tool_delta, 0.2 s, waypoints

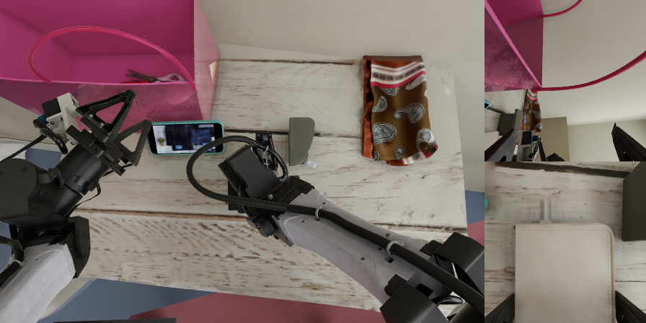R 40 680 210, 0 90 44, 100 -1 3, 91. L -165 468 266, 61 -5 79, 1 -100 -7, 91. Camera 701, 0 93 37, 100 0 0

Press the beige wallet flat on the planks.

R506500486500499500501 L500500500500500500501
